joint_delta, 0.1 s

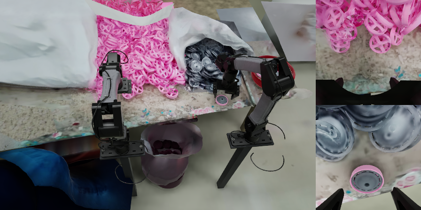R joints 18 90 56 -56 1 33, 237 -228 41, -3 -1 -100, -26 -97 2, 84. L joints -2 64 55 -61 0 -1, 240 310 139, 33 1 -94, 0 -100 -1, 84. Camera -520 193 1064, 58 -6 -81, -9 -100 0

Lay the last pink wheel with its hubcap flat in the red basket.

R503511478540499502501 L500500500500500500501
